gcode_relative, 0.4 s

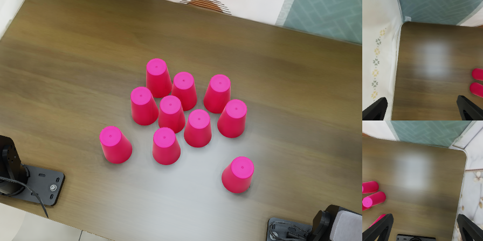R 269 -339 282, 43 3 -90, 7 -100 1, 92. L 275 354 305, 48 1 -88, 1 -100 0, 92. Camera -96 -68 705, 39 9 -92, 21 -98 -1

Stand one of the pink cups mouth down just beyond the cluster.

T1 G91 G1 X-1.4 Y40.2 Z-29.3 A0.3 B-0.6 C9.6 S92.0
